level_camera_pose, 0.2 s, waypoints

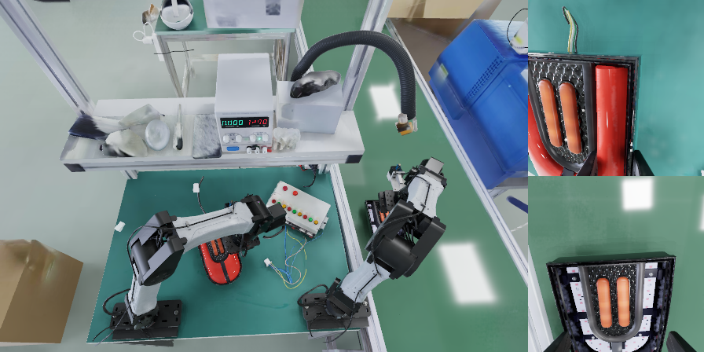R 432 845 408, 3 98 19, 100 -3 -2, 73. L -86 864 281, -33 94 1, 88 31 36, 27. Camera 945, 1 85 53, 100 -1 0
R608711352503598519600497498073 L478716320467594501588531536027

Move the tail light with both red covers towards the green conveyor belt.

R608711352503598519600497498074 L477716319462593499586535536000
